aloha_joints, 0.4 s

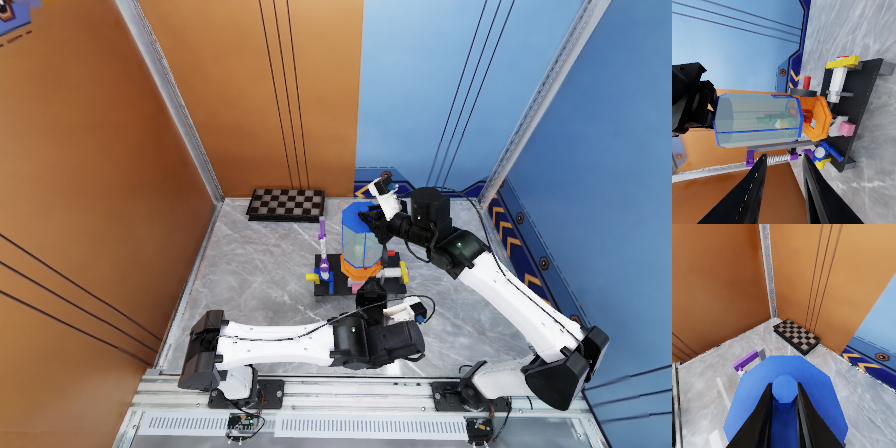R joints 36 81 84 -22 -11 -2, 341 -15 375, 65 69 -32, 73 -68 -1, 22. L joints -85 90 78 -43 -68 28, 189 -29 275, 94 -12 -31, -32 -11 -94, 37. Camera -131 52 897, 64 1 -77, 1 -100 -1
[-1.487, 1.577, 1.359, -0.757, -1.182, 0.483, 0.40, 0.631, 1.415, 1.471, -0.387, -0.184, -0.038, 0.23]

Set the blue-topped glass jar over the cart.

[-1.487, 1.577, 1.359, -0.757, -1.182, 0.483, 0.39, 0.636, 1.373, 1.393, -0.313, -0.170, -0.034, 0.00]
